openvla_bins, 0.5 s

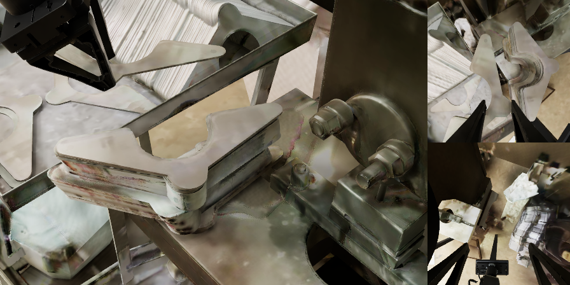R 414 30 196, 22 33 92, 88 34 -33, 93. L -101 -71 558, 48 60 64, 13 68 -73, 41. Camera 460, 0 -71 -70

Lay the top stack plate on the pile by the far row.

128 128 128 128 128 128 255 103 106 157 128 164 156 82
